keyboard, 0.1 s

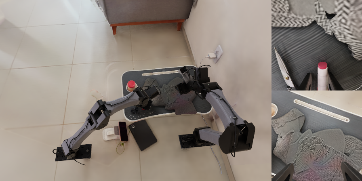R 271 829 478, -32 78 54, 86 0 51, 81. L 41 981 400, 8 98 19, 90 0 -43, 28. Camera 995, -2 88 47, 100 2 0

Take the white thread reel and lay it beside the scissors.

L> a1 r10 s1 z2
